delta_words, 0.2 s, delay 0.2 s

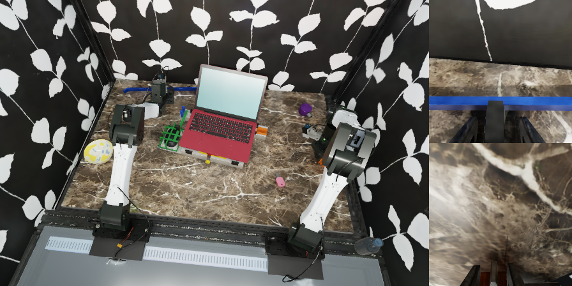R 465 885 510, 7 99 -10, 83 0 56, 26. L -235 894 876, -1 49 87, 100 -2 2, 40. Camera 909, 1 84 54, 100 -2 0

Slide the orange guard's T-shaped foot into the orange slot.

R down 2 tipnear 4 ccw 1 tipright 3 open 1 L right 0 tipaway 0 open 1
